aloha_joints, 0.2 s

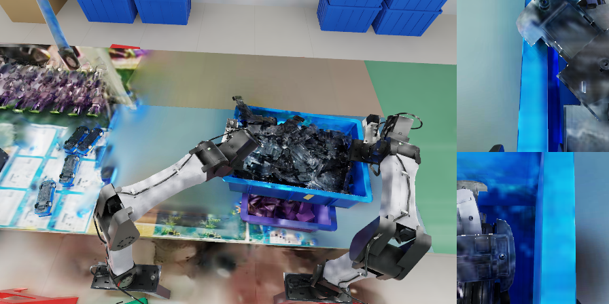R joints -21 91 87 -52 -10 -12, 395 -426 218, 58 -2 -82, -9 -99 -4, 44. L joints -51 107 104 -54 -29 -38, 358 -2 225, 68 -6 -73, -9 -100 -1, 38. Camera -101 -8 934, 55 1 -84, 5 -100 2
[-0.894, 1.864, 1.815, -0.943, -0.509, -0.660, 0.41, -0.366, 1.597, 1.521, -0.899, -0.181, -0.213, 0.48]

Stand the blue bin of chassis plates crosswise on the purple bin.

[-0.937, 1.849, 1.924, -1.184, -0.596, -0.739, 0.41, -0.386, 1.575, 1.634, -1.066, -0.234, -0.229, 0.50]
